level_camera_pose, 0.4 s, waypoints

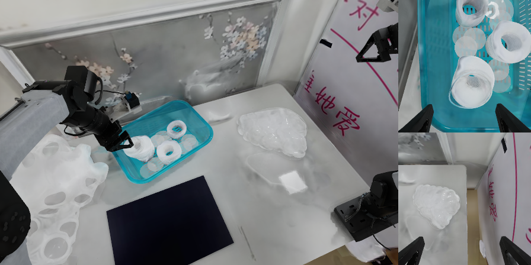R 427 326 464, -18 86 48, 94 1 34, 95. L -223 543 373, 32 92 23, 61 -1 -79, 76. Camera 655, 0 82 58, 100 0 0
R607581366482586548594501534095 L444636343532592523561499421076

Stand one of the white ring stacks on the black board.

L452651344531592524563499422075
